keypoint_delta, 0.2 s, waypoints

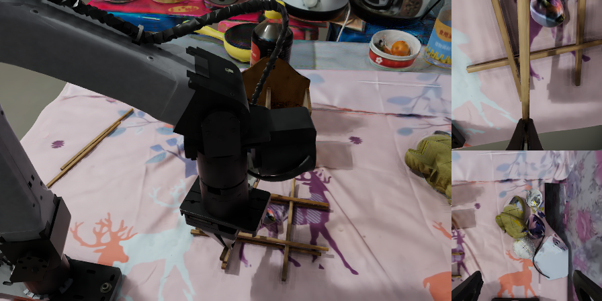R 447 257 439, 8 90 43, 98 0 -18, 93. L 5 475 316, 5 100 0, 93 -5 -37, 6. Camera 554, 0 69 72, 100 0 0

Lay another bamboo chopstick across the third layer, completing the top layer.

R500500500495500501504500499 L574509504492501508501500498
